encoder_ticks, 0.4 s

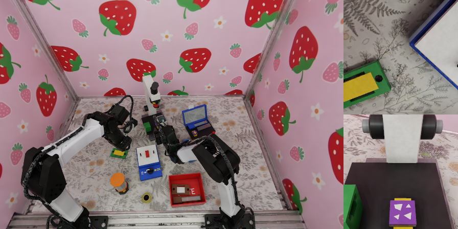R joints 40 114 54 38 18 6, 431 -12 89, 88 32 -35, 35 -94 2, 56. L joints -25 97 79 -63 2 10, 307 155 124, 14 -10 -98, -58 -81 0, 42. Camera -141 -67 884, 64 -1 -77, -2 -100 -1
2508,3345,2667,2477,2256,2117,56,1760,3151,2947,1336,2066,2161,42

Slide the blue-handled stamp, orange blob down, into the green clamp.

2518,3316,2656,2465,2272,2129,56,1760,3151,2947,1336,2066,2161,42
